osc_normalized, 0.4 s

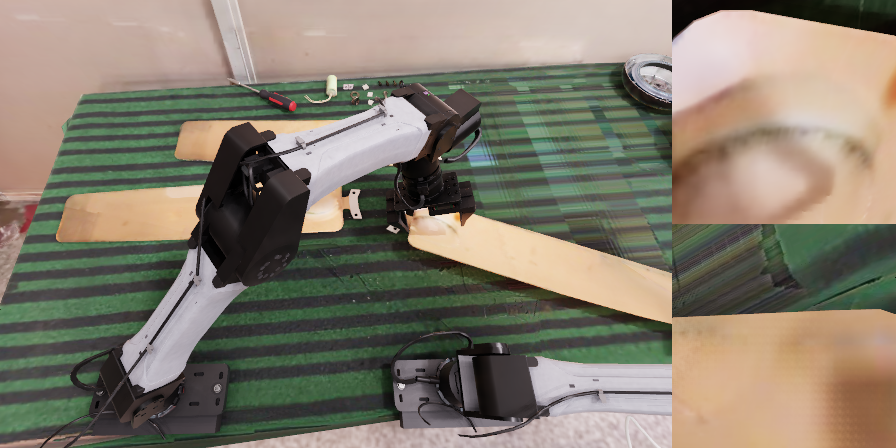R 85 -696 52, 69 9 -72, -25 -90 -35, 95. L 262 -223 72, -22 -36 -91, -6 -92 38, 95. Camera -5 -33 587, 46 -2 -89, -2 -100 1

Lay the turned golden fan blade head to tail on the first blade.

[0.128, 0.159, 0.095, 0.056, -0.004, 0.035, -1.00, 0.029, 0.121, 0.113, -0.036, -0.032, 0.006, -1.00]
